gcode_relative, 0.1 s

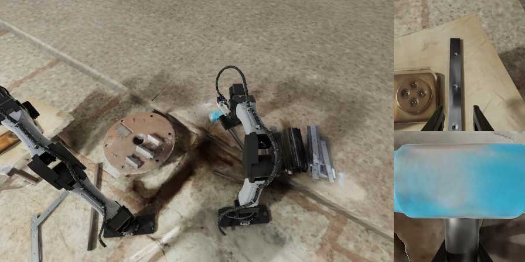R 376 -213 119, 29 13 -95, 39 -92 -1, 26. L 397 604 261, 54 44 -72, 63 -78 0, 32. Camera -182 -45 940, 55 -3 -84, -8 -100 -2

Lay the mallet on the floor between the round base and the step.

T1 G91 G1 X1.1 Y0.2 Z10.7 A0.1 B-0.3 C0.0 S0.0
T2 G91 G1 X0.0 Y0.0 Z0.0 A0.0 B0.0 C0.0 S31.6
